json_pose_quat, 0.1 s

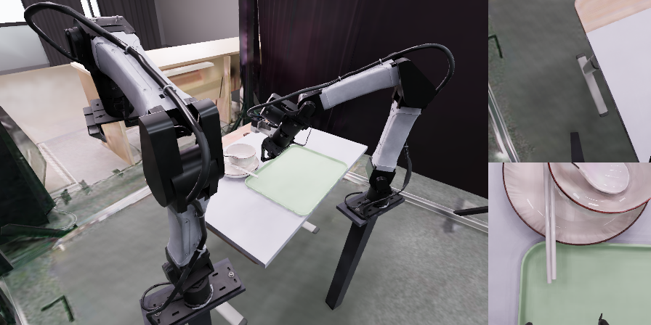R 273 -59 145, 46 19 -87, 37 -93 0, 36. L 278 346 337, 47 -3 -88, -3 -100 1, 92. Camera -321 368 614, 72 -41 -56, -49 -87 0
{"right": {"position": [0.273, -0.059, 0.145], "rotation": [0.050, -0.948, -0.183, -0.254], "gripper": 0.036}, "left": {"position": [0.278, 0.346, 0.337], "rotation": [0.010, 0.970, -0.014, 0.244], "gripper": 0.092}}

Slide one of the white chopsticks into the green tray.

{"right": {"position": [0.273, -0.052, 0.138], "rotation": [0.049, -0.947, -0.182, -0.259], "gripper": 0.035}}
